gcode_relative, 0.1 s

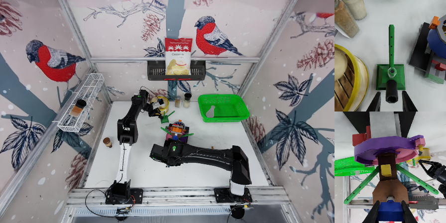R 250 21 198, 83 -15 -54, 24 96 10, 30. L 536 121 98, 14 -69 -71, -98 -19 0, 28. Camera -127 74 901, 65 -1 -76, -1 -100 1

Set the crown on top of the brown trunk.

T1 G91 G1 X0.0 Y0.0 Z0.0 A0.1 B-0.1 C-0.1 S0.0
